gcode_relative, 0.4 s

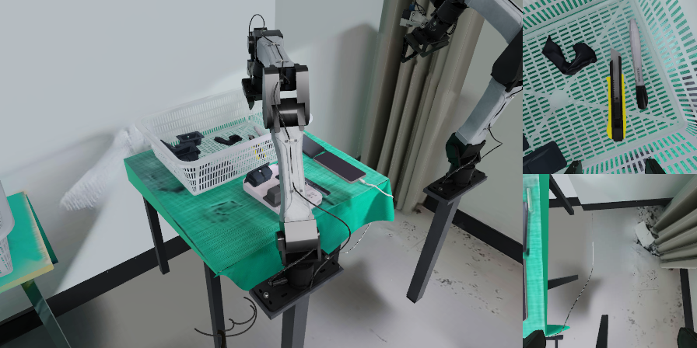R 267 -357 312, 47 -1 -88, -3 -100 0, 92. L 476 83 188, 40 -14 -91, -33 -94 0, 43. Camera -399 695 692, 66 -47 -58, -58 -81 0

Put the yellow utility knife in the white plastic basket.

M2
